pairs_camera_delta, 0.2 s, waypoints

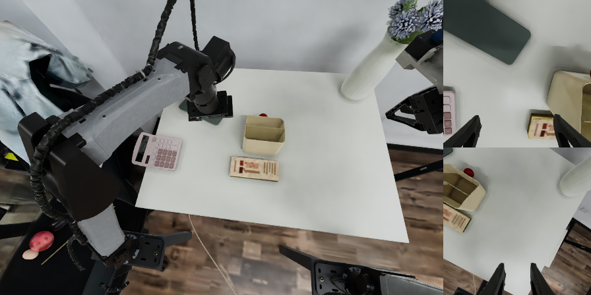R 347 -70 363, -5 -2 100, 91 -41 4, 29. L -23 -95 566, 14 20 97, 99 -8 -13, 81. Camera 614, -6 -39 -92

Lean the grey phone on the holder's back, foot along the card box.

R: position x=+0 y=+0 z=+0 grip=+1 | L: position x=-10 y=-13 z=+17 rotation rx=+2.1 ry=-12.5 rz=-11.7 grip=+4
